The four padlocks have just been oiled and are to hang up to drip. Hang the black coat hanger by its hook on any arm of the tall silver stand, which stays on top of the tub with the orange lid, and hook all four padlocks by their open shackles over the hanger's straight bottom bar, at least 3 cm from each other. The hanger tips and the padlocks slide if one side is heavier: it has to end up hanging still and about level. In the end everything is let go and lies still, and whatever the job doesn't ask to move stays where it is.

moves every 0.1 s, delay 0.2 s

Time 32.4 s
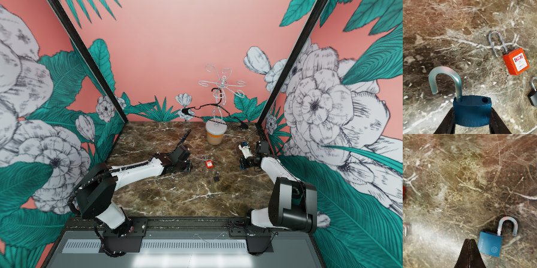C551 R562688347472586543594515531002 L483689338535587535593470480037

R517513491478507488520 L506492505503500498490
R511513488481506491511 L504494504
R511512486482506491520 L502497502
R511510487483506492520
R511509490484506492510
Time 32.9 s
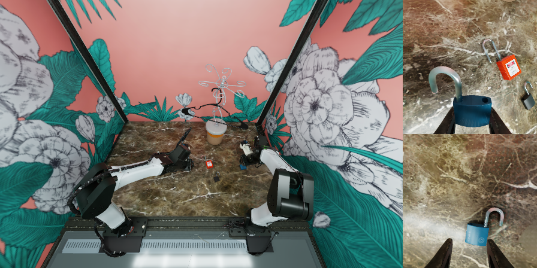C551 R567690347484594529597509524044 L485687340537585538593469480037

R508508491487504493500
R505508491487504494500
R503509493487504494500
R502510495486505493500
R502511494486505493500
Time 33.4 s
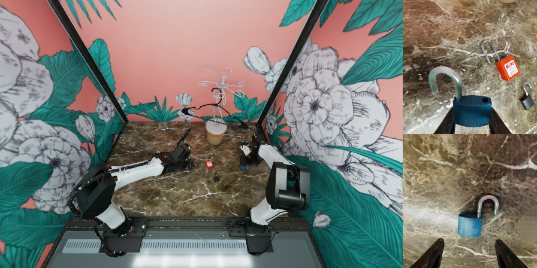C551 R570692345493599515598504518058 L485687340537584539593469479037

R502508493489504494500
R502504493492503496500
R502502493495502497500
R501501495496501498500
R500501496496501499500
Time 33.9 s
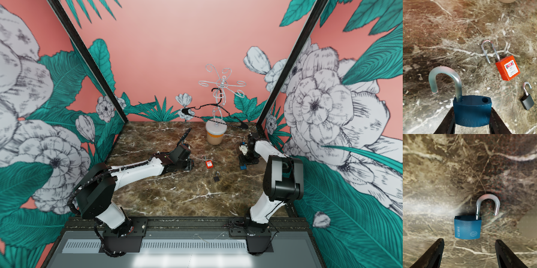C551 R570695345499600505599500515058 L485687340537584539593469479037

R499501496497501499500
R499501497
R499502497
R500502498
hold
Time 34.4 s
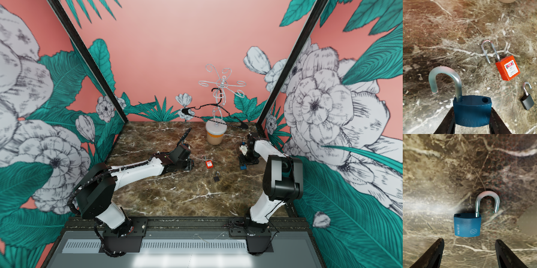C551 R570695344501600503599499514058 L485687340537584539593469479037

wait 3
R499507499499500501500
R499512497498500501500
R498516496497500501500
R498514497
R499513497
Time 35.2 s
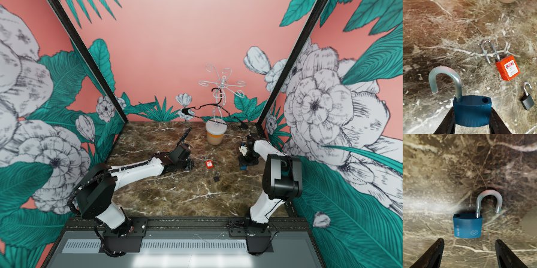C551 R570697343501600500599499513058 L485687340537584539593469479037

R499512498
R499513498
R498513499
R499513499
R499510500
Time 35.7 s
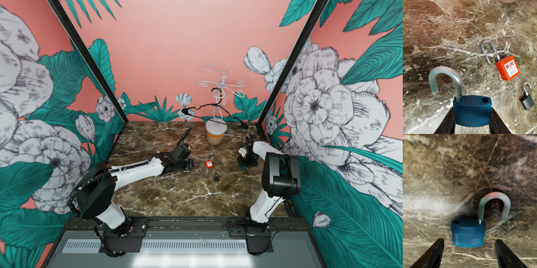C551 R570701343501600499599499513058 L485687340537584539593469479037

R499508499
R499505499
R499504498
R499504498
R498504498
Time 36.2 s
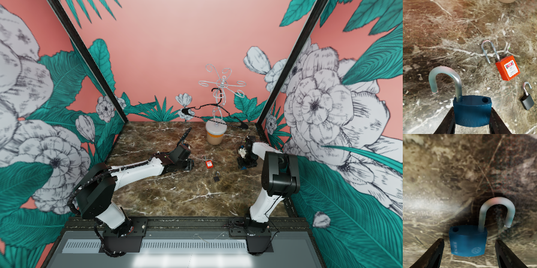C551 R570703343501600499599499513058 L485687340537584539593469479037

R499503498
R499502499
hold
R499501500500500501460
R499501500500500501460
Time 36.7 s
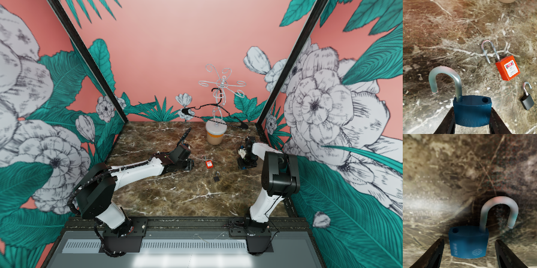C551 R570703342501600499599499513058 L485687340537584539593469479037

R500501500500500501461
R500501499499500501464
R500501499499500501464
R500501499499500500464
hold
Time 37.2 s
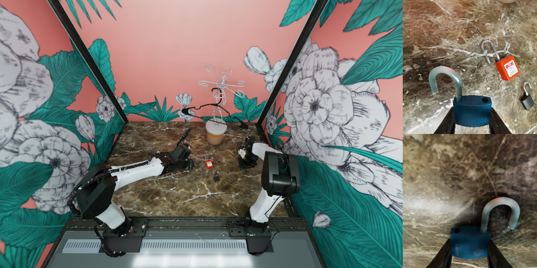C551 R570703342500600499599500513037 L485687340537584539593469479037

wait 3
R496487502503499502490 L503494506504504497490
R492472506507498504490 L506489513509508495490
R491471507507498504490 L507488514509508494490
R485464514515496506490 L510484518511510492490
R480459522522494507490 L510481520513511490490
R475455527527492508490 L512478523516513488490
R472456529530491509490 L514477524517515487490
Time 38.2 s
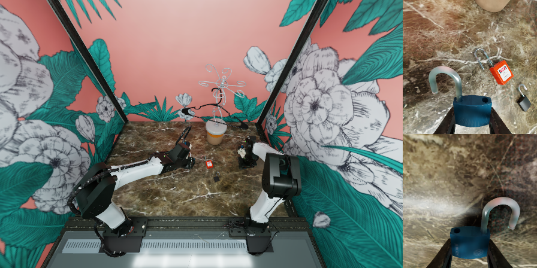C551 R567700343495600503599505514037 L487684343543580542590468469037

R471457531531491510490 L515477523518516488490
R471457533532491511490 L516477522518517488490
R470455536533491511490 L516478522518517488490
R470452538535491511490 L517480522518517488490
R469449538536491511490 L517482522518517488490
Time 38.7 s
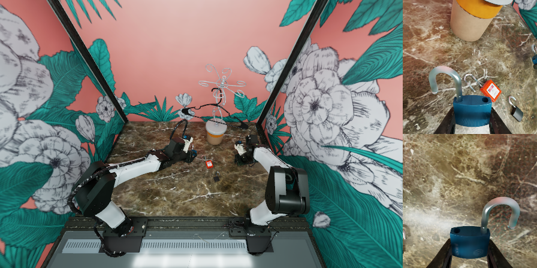C551 R558691348482594527596512524037 L490675353558565549580466450037

R469447539537491512490 L518479523518518487490
R469443540538492512490 L519474524519518486490
R469441540539492513490 L520468525521518485490
R468437539539492513490 L521464524522519485490
R468434539540492513490 L520463523523519485490
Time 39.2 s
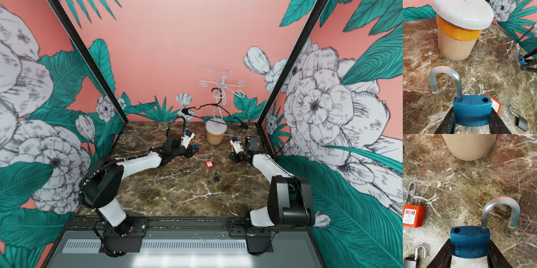C551 R547684355467580550592516537037 L494672361572551547567468433037

R477439533534494510490 L515470515518515488490
R477437532535494510490 L514472514518515488490
R475434532536494511490 L514472514518516488490
R471431532539493512490 L515469519520517487490
R468430532540492513490 L513468521521518486490
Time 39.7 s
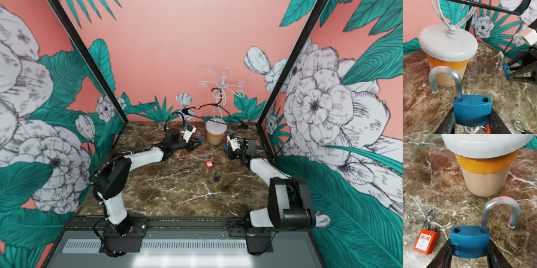C551 R539677363454561565587516547037 L499665369584534543552474418037

R478439526533494511490 L509474512517514489490
R480439523532495510490 L508476508516514490490
R481438521532495510490 L508478506515513491490
R480439519532495510490 L508479509515513491490
R485445514527496508490 L504485506512510493490
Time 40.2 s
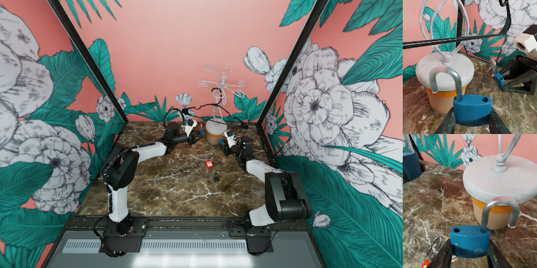C551 R531669370444538574582513556037 L503658377592518535538483409037

R488446511525497507490 L501488504511509494490
R489445510525498506490 L501489503510508494490
R489448510524498506490 L502489504510508494490
R489451509523498506490 L501490504509507495490
R491450509522498506490 L500491504508507495490
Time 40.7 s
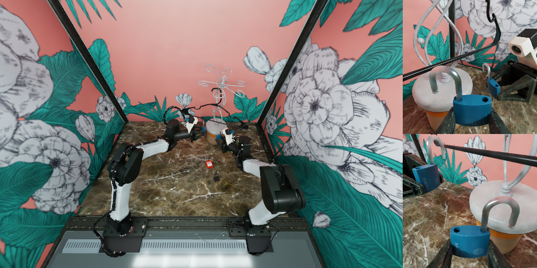C551 R526664374439523576579510561037 L506654380596509528529490405037

R491448508523498506490 L500492504508507495490
R491447508523498506490 L500493504508507495490
R492447507522498505490 L499495503506506496490
R494449506520499505490 L498497501505504497490
R496449505519500504490 L497498500504503498490
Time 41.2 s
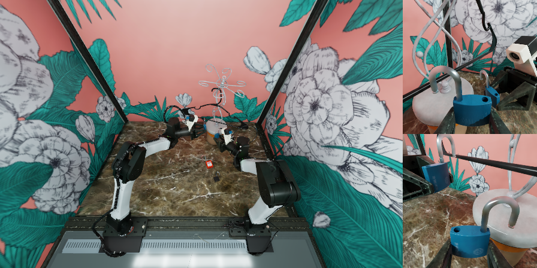C551 R523663376437516576577508563037 L508651382597504523523496403037

R497450505518500504490 L496499500503503498490
R497452505517500503490 L496499500503503498490
R498453505517500503490 L496499500503502498490
R498456504516500503490 L497499501503502498490
R499464501514500502490
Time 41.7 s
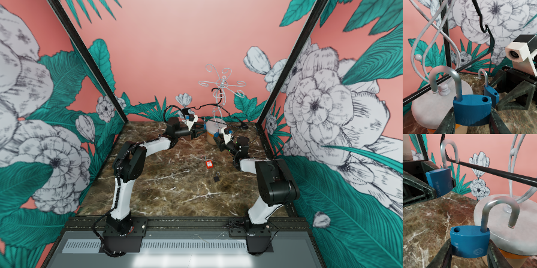C551 R522660377436512576577507564037 L507651382598503521521497402037

R500473499510500502490
R500480499507501501490
R500487499505501501490
R501495500
hold
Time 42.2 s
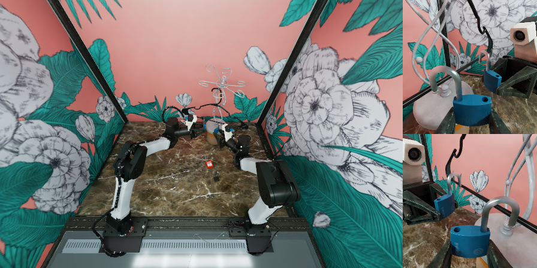C551 R522651378435501576576501565037 L507650382598500519519500402037

R502504501
R502505501
R501505501
R501505501
R501505501
R501504501
R501505501
R501504501
R505508508496499499490 L504502508498500502490
R509512515493497498490 L507503515496500503490
R509511520494497498490 L509505520496500504490
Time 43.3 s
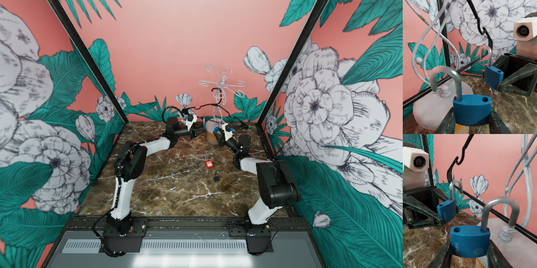C551 R522649377435499576576500565037 L507650383598500519519500402037

R509513521494497498490 L507510519495500504490
R503514515495497499490 L505514515496500504490
R501513510496497499490 L503514511496500503490
R500512506497497499490 L501514507497500503490
R500512504498498499490 L500512504
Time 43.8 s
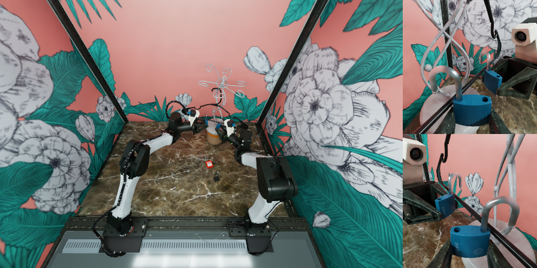C551 R525650385435501576576501565037 L510649390598501519519498402037

R500514503498498499490 L499513502
R500517502 L499515501
R500513501 L499514501
R500511500 L498515500
R500510498 L498514499
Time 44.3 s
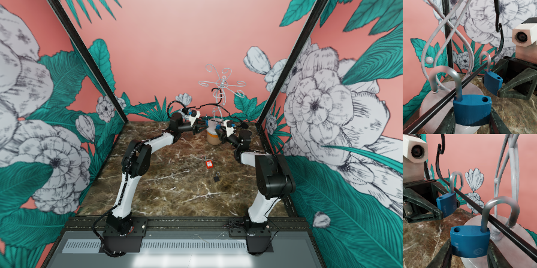C551 R525653386435504576576503565037 L511652391598503519519496402037

R500512497 L498515497
R500514497 L498516497
R500516496 L498519497
R500517496 L498519498
R500515496 L498518498
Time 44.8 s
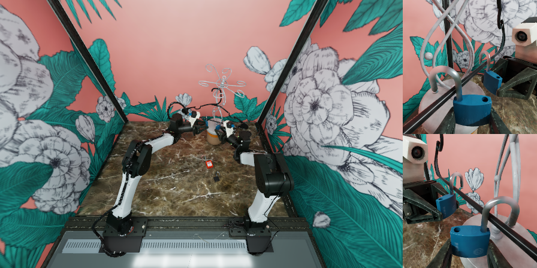C551 R525655386435503576576502565037 L511653391598503519520496402037

R500513497 L498516498
R500511497 L498514498
R500511497 L498513498
R500511497 L498513498
R500511497 L498511498
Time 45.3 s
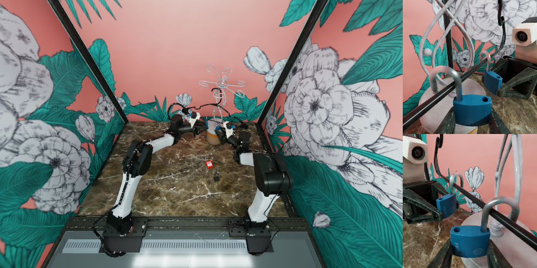C551 R525656386435503576576502565037 L511655391598503519520496402037

R500510497 L499507499
R500506498 L499502500
R500505499
R500505499
R500505500
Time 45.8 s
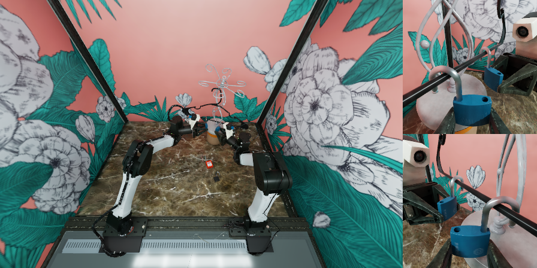C551 R525657385434503575575502566037 L510657390598504519520497402037

R500504500
R501504500
R501504500
R500504500
R500504500
R500504500
R500504500
R500504500
R501504500
R500504500498500500534 L500501500500500500534
R500503500498500500534 L500501500500500500534
R508503490498500500529 L486501496500500500529
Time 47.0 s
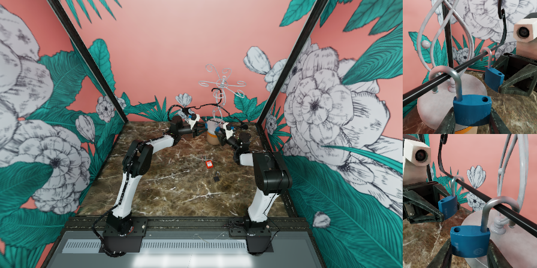C551 R525657385433503575575501567039 L510657390598504520520497402039

R515499481 L472502492
R522494472 L465502487497497502500
R522481468504499499500 L465485483499494501500
R516480469500499496500 L484471479499490502500
R511484472496499492500 L500470478499486504500
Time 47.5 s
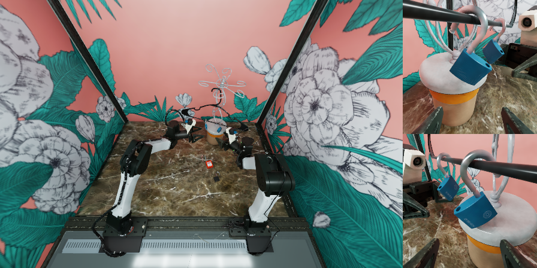C551 R531665379436510576577507564070 L501669388597510521522488403070

R508493474491499490500 L511480479495482506500
R508505475486500488500 L515495479490480508500
R509515474481501488500 L512505481486477509500
R510518474480502487500 L508508485485475510500
R512516475480503487495 L505507486485474510496
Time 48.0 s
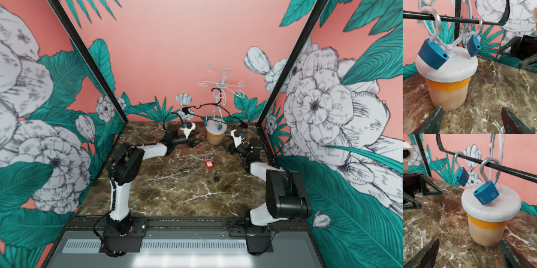C551 R537662369438523576578506562070 L501667378592519534537484409070

R513512477481503487495 L504505486485474510500
R514508479482503487495 L503505484485474510500
R514507478483503486500 L502507483484474510500
R514507476483503486500 L500508483484474510500
R514506475483503486500 L499509482484473510500
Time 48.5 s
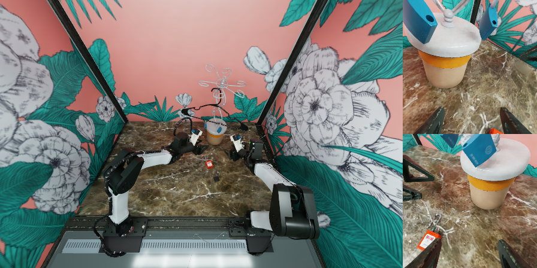C551 R541671360447551567582511556064 L507674369577539550561475425067

R514505475483503487500 L499507483485473510500
R514504476483503487500 L500501484486473510500
R514505475483503487495 L502497485487473509495
R514504475483503487495 L501501484486473510495
R513505475483503487500 L498511482484473511500
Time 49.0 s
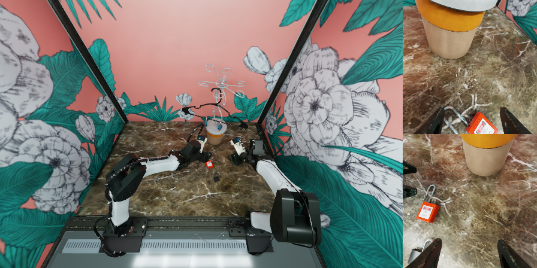C551 R547677351460574553586511549062 L511682359556560556581472449066

R512505475482502487500 L496521480483473514500
R512507475482502487500 L491527480482473515500
R512509474481502487500 L489526481482473516500
R513509473480502487495 L486522482482473516500
R512509473480502487495 L485520483483474517500
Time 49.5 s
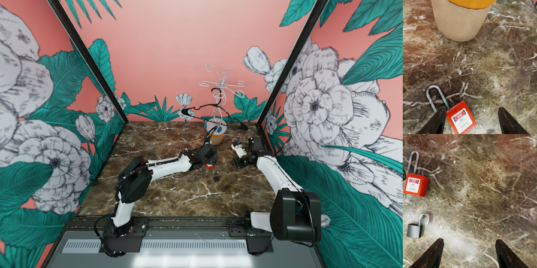C551 R553682342475590536590508542059 L517685353535575556594473477062

R509503481486502491500 L481514485488480515500
R508502481487502492500 L479514483488482515500
R507501483488502492500 L478513483489483515500
R506501485489502492500 L484510485490484514500
R504499489492501494500 L483507486493488513500
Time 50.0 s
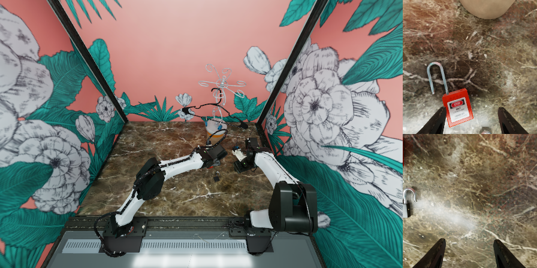C551 R557687334488598516592505539055 L519692349515587547598481504062

R504497490493502495500 L481507484493490513500
R503496492494502496500 L481505486494491513500
R502497492493501496500 L484503488494491512500
R502498491493501496500 L485504487494492512500
R502498491493501496500 L483505485493492512500
